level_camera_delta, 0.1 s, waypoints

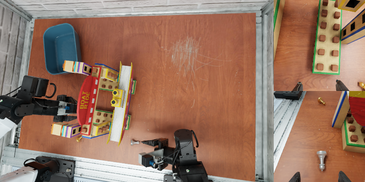R -74 626 -174, -89 45 3, 3 -2 100, 51. L -338 589 -22, 57 82 -11, -5 -10 -99, 42. Camera 696, -16 98 10, 99 17 0

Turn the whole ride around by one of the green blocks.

R501502497497501499501 L513520487507508484501
